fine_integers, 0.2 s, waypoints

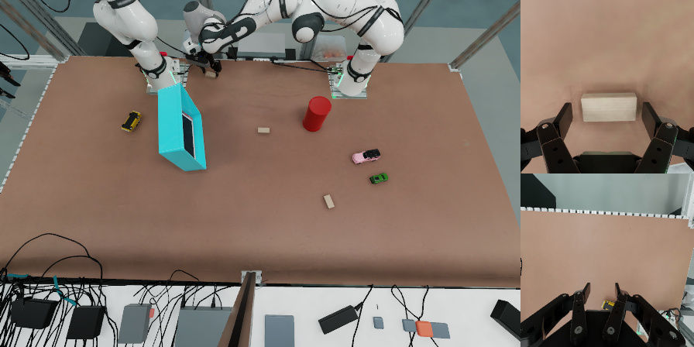R 309 -921 301, 0 0 -100, -100 -2 0, 55. L -70 -265 16, 1 0 -100, -31 -95 -1, 80. Camera 840 28 931, -32 0 -95, -2 100 1
30883,-92100,30122,22482,-21940,-23,5499,-6976,-26536,1593,-30996,4900,-172,7960

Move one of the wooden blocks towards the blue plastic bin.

30884,-92104,30126,22479,-21952,-22,5424,-7043,-26416,1583,-31029,4908,-2,3762
